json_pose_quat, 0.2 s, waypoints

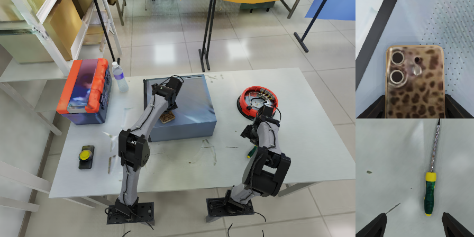R 285 -388 96, 16 -18 -97, -72 -70 1, 75. L 457 65 177, 41 21 -89, 44 -90 -1, 74. Camera -106 10 956, 54 -2 -84, -6 -100 -1
{"right": {"position": [0.285, -0.388, 0.096], "rotation": [0.052, 0.915, -0.385, 0.110], "gripper": 0.075}, "left": {"position": [0.457, 0.065, 0.177], "rotation": [0.057, -0.947, -0.219, -0.227], "gripper": 0.074}}

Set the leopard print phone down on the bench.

{"right": {"position": [0.294, -0.373, 0.092], "rotation": [-0.006, 0.957, -0.272, 0.099]}, "left": {"position": [0.430, 0.117, 0.197], "rotation": [0.053, -0.948, -0.216, -0.230], "gripper": 0.068}}
